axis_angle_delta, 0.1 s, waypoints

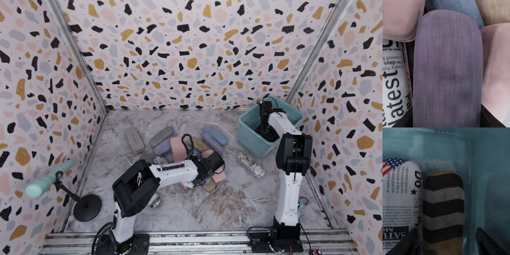R 491 -393 57, 16 -38 -91, -78 -62 12, 74. L 279 -14 49, 43 -7 -90, 40 -88 26, 63. Camera -130 58 878, 64 -3 -77, -2 -100 2

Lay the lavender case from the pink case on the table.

right position: -2.0 1.6 8.4; rotation: -0.07 0.94 -0.33 1.4; gripper: 7.5
left position: 0.4 -0.2 0.1; rotation: -0.03 -0.99 0.13 0.8; gripper: 2.3
